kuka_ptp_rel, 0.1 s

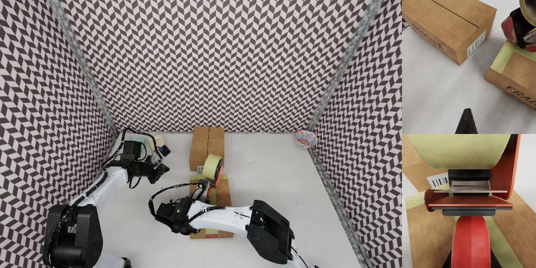R joints 70 126 98 -65 57 94, 273 34 111, 78 -31 -55, -38 -92 -1, 27. L joints -2 88 62 -28 36 42, 376 194 155, 44 -61 -67, -82 -58 -1, 0. Camera -91 28 856, 70 3 -72, 2 -100 -1

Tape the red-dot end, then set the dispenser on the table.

R: PTP_REL {A1 -0.01, A2 0.07, A3 0.33, A4 -0.51, A5 0.26, A6 0.00}
R: GRIP(0.0)
L: GRIP(0.6)
